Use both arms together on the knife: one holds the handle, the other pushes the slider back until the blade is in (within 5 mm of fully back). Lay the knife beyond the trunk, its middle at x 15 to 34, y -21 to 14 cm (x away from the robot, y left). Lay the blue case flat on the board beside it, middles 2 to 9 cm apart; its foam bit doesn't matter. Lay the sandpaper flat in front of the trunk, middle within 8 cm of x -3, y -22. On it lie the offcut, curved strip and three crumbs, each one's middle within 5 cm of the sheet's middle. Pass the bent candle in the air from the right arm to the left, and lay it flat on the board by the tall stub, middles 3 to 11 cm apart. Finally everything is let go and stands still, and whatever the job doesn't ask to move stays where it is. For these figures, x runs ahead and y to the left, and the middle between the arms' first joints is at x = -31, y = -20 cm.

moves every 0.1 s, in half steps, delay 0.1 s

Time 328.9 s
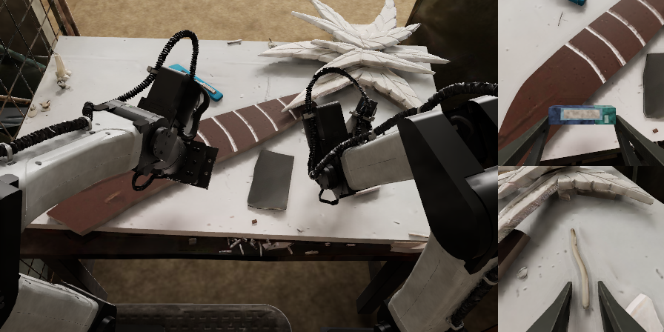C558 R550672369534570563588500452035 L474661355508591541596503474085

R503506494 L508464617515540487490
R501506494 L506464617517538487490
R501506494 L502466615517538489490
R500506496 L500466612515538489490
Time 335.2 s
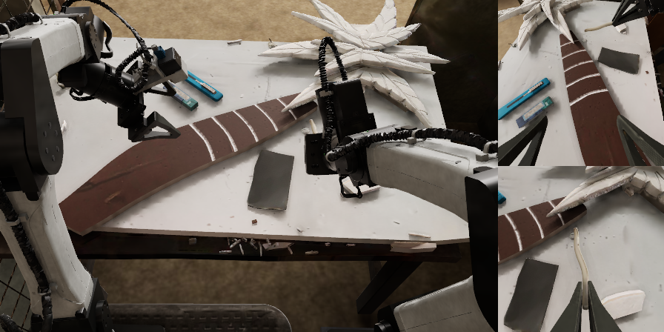C558 R536662362497582558600497509008 L470652374573568511513501401094

R437416549537444515493 L518462451497522484500
R439416551537444515493 L513474465493512489500
R437416553537442515493 L510476473491506491500
R435416555537442515493 L508478477489502493500
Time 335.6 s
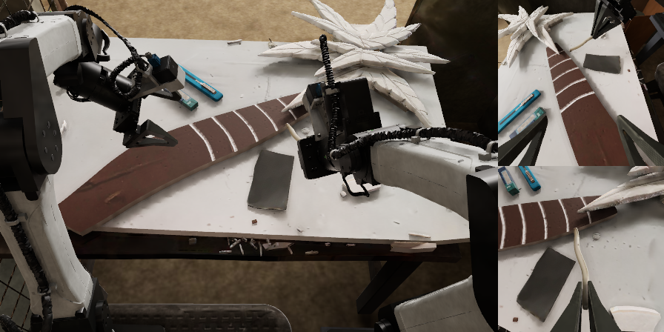C558 R530662361479582554594502534008 L472649369577564504501505400094

R435416558537442515493 L508480481489502493500
R433416558537440515493 L506482482490500495500
R435418555535440515493 L503486486492500497500
R437422549533440515493 L503494488492500497500
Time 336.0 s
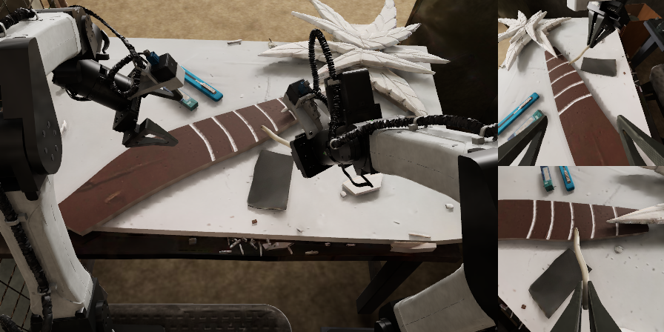C558 R523661363462580547581505558008 L473647368578562502500503400094

R440426543529442515493 L501494492
R443430537527442512493 L500496496
R443432535527442512493
R443434531525442512493
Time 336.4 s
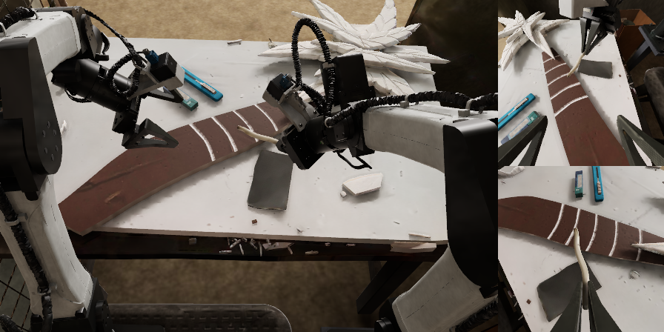C558 R515659364448578535563507577008 L473647366579562500500499400094

R443438529525440514493
R448440525523444514493
R452442522523448514493
R456444518521456514493
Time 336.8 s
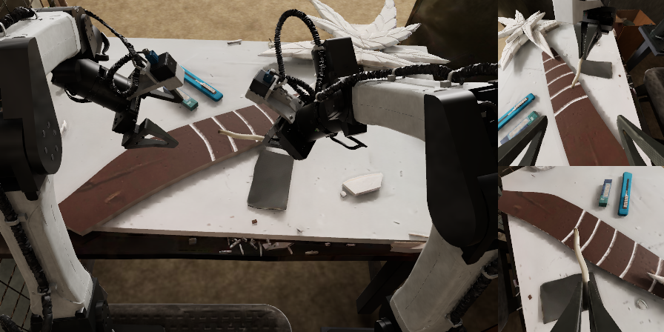C558 R509658366438576521541508591008 L473647366579562500500499400094

R466444519521468514493
R468446519521472514493
R466446521521472514493
R464446525521470514493
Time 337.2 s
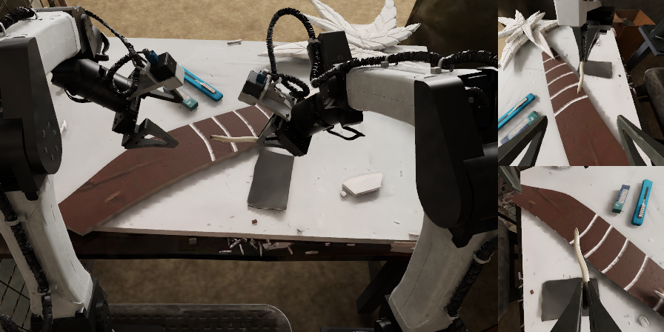C558 R507658365435575512528509596008 L473647366579562500500499400094

R462446525519470514493
R464448521519474514493
R468450517519480514493
R475452516517486512493
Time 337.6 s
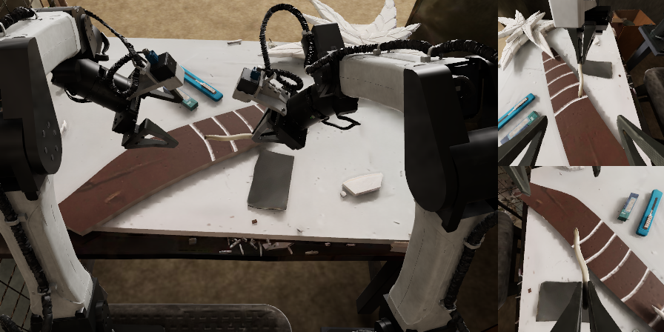C558 R505657366433574506518508598008 L473647366579562500500499400094

R476450518517490512493
R478450524519492512493
R478450526519492514493
R478450526519494514493
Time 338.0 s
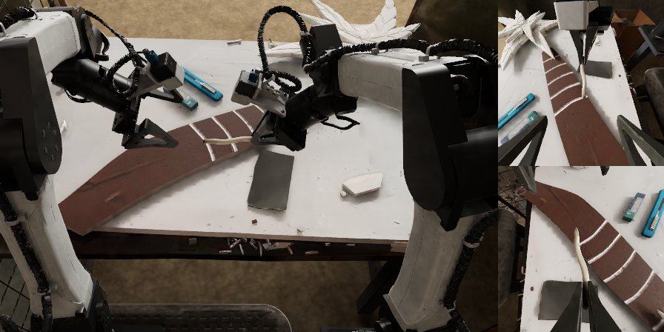C558 R504657366433574504515508599008 L473647366579562500500499400094

R480456522517494512493
R487468513511496507493
R491476511510498505493
R495482510510500505493
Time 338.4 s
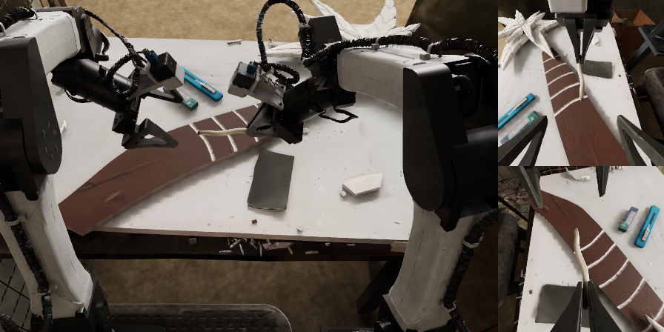C558 R502653367430571505512505599008 L473647366579562500500499400094

R499486508508500503493
R499488506508500503493
R502490504
R502490504
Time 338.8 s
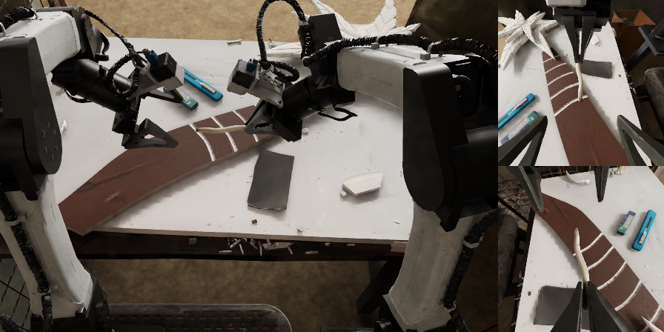C558 R501652368429570506512504599008 L473647366579562500500499400094

R502494502
hold
R502504498
R502506496
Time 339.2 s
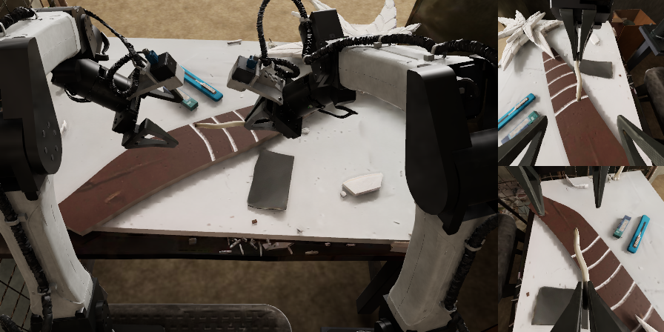C558 R501651369429570508512501599008 L473647366579562500500500400094

R502506496
R502506496
R502506496
R502506496
R502504498
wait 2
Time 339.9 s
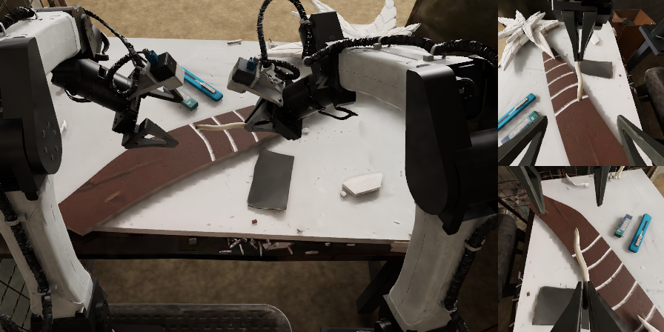C558 R501651368429570507512502599008 L473647367579562500500500400094

hold
L514510503500502500460
L528518504500504500460
L526518504500504500462
L532522499496504500482
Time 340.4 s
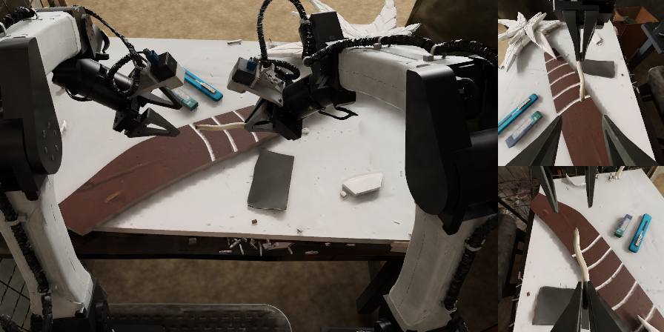C558 R501651368429570507512502599008 L473647368579562501499502400050

L534526497492502499491
L536526497492502499500
L532526499492502499500
L530522499492500499500
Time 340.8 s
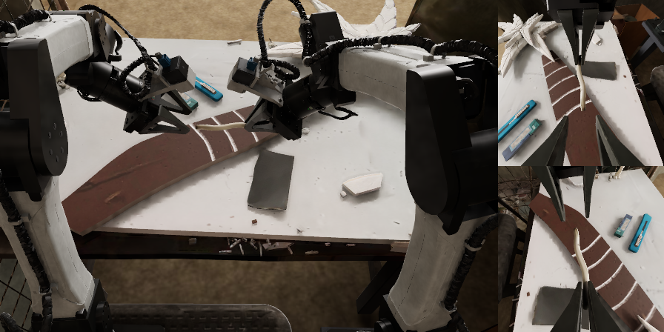C558 R501651368429570507512502599008 L478648368578562500497504400037

L526522496490498499500
L529522494488498499500
L529520494490498499500
L524518496492498499500
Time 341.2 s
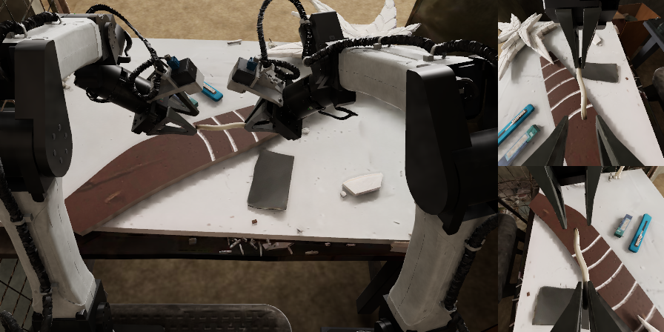C558 R501651368429570507512502599008 L480650368578562500496504400037

L518516496492498499500
L512512497492498499500
L510510497492498499500
L510510495492500499500
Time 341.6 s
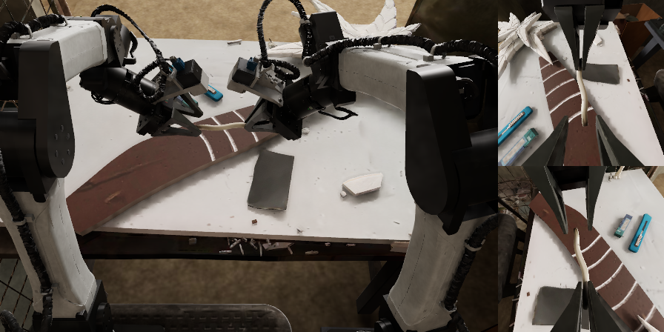C558 R501651368429570507512502599008 L482650368578562500497503400037

L510510495492500499500
L510510495494500499500
L506508497
L504508498
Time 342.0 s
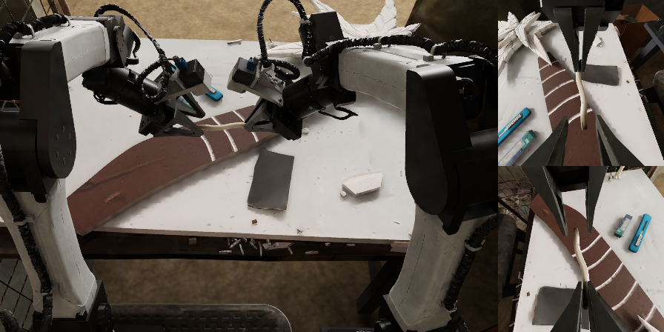C558 R501651368429570507512502599008 L483651368578562499497502400037

L500508498
L500506498
hold
hold
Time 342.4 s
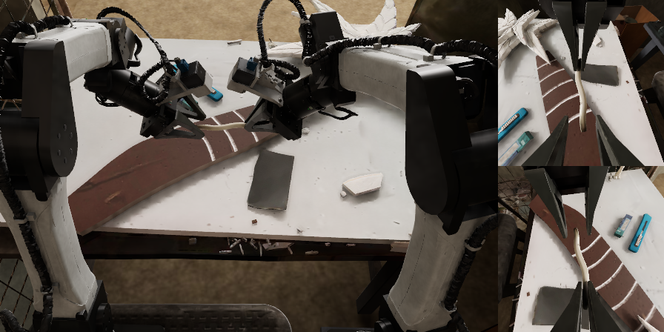C558 R501651368429570507512502599008 L483652368578562498497500400037

hold
L500498500500500500463
L500498500500500500463
L500500500500500500486
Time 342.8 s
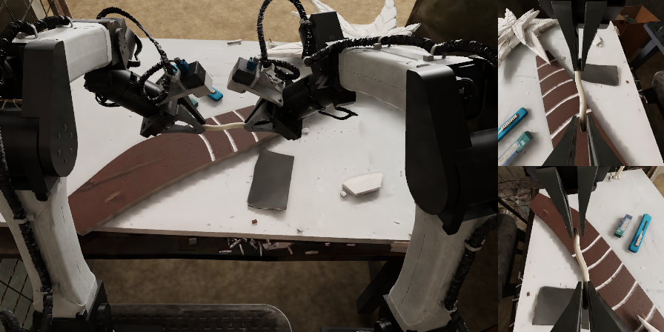C558 R501651368429570507512501599008 L483652367578562498497500400011

L500498502500500500493
L500498502500500500493
L500498502500500500493
L500500500
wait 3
R500500498498500500540
R500500498498500500540
R500500498498500500534
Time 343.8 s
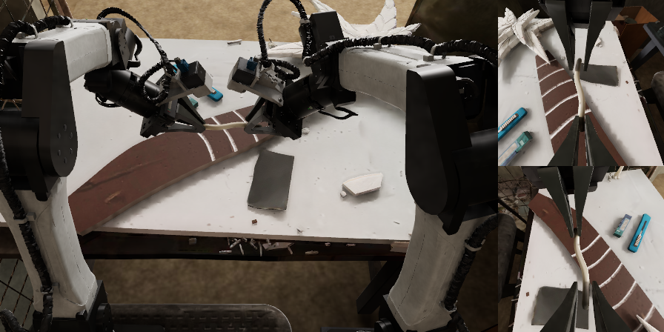C558 R501651369429570508512501599033 L483652367578562498497499400008

R500500498498500500508
hold
hold
hold
